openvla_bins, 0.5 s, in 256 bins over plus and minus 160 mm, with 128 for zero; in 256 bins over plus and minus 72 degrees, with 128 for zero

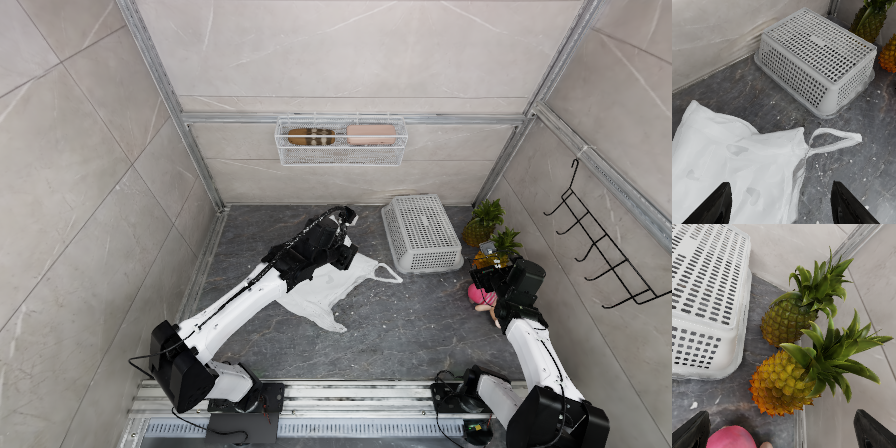R 476 118 828, 23 -40 89, 84 -37 -38, 92. L 29 55 756, 50 -11 86, 78 48 -39, 62. Camera 897, 1 -65 -76

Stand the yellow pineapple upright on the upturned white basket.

152 123 108 148 122 171 255 128 128 128 128 128 128 169
